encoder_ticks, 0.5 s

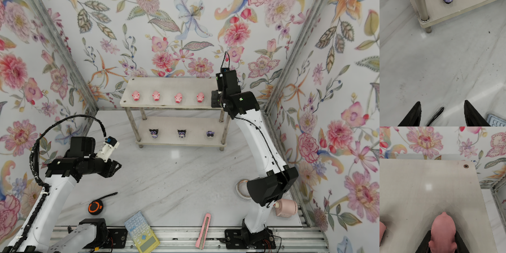R joints 19 103 123 -57 17 11, 467 -191 364, 81 -2 -59, -1 -100 1, 26. L joints 1 58 54 -56 15 22, 249 267 177, 50 -25 -83, -43 -90 1, 55. Camera -125 -57 876, 64 0 -77, 0 -100 0
2269,3225,3452,1395,2242,2178,26,2055,2710,2666,1415,2220,2301,55

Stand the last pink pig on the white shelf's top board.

2269,3225,3452,1395,2240,2176,54,2055,2710,2666,1415,2220,2301,55
